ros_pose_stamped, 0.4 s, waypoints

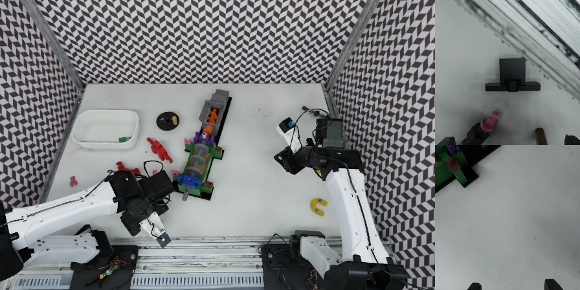R 267 -254 194, 52 38 -77, 58 -82 -1, 42. L 98 162 84, 0 0 -100, -65 76 0, 76. Camera -119 -39 880, 52 -1 -85, -1 -100 1
right_pose: {position: {x: 0.2669, y: -0.2540, z: 0.1935}, orientation: {x: -0.896, y: -0.284, z: -0.325, w: 0.107}}
right_gripper: {position: 0.0419}
left_pose: {position: {x: 0.0977, y: 0.1617, z: 0.0836}, orientation: {x: -0.344, y: 0.939, z: 0.001, w: 0.001}}
left_gripper: {position: 0.0756}

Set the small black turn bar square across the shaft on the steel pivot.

right_pose: {position: {x: 0.2669, y: -0.2539, z: 0.1935}, orientation: {x: -0.896, y: -0.284, z: -0.326, w: 0.107}}
right_gripper: {position: 0.0412}
left_pose: {position: {x: 0.0951, y: 0.1626, z: 0.0166}, orientation: {x: -0.344, y: 0.939, z: -0.002, w: 0.003}}
left_gripper: {position: 0.0764}
